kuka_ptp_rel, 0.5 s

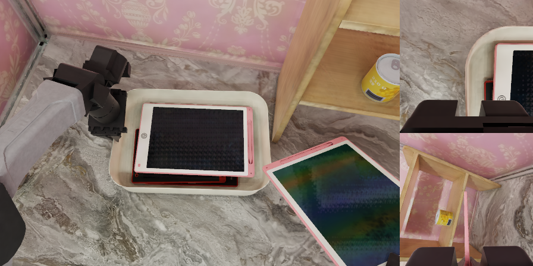R joints 41 42 48 -43 63 100, 250 -266 279, 86 -44 -27, -41 -24 -88, 4. L joints -8 126 107 -58 -4 -17, 439 245 65, 24 4 -97, 16 -99 0, 3. Camera 165 -6 775, 42 8 -91, 19 -98 1

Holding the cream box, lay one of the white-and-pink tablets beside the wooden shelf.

R: PTP_REL {A1 -0.61, A2 -0.13, A3 -0.87, A4 1.19, A5 -0.16, A6 -0.67}
R: GRIP(0.0)
L: GRIP(0.0)
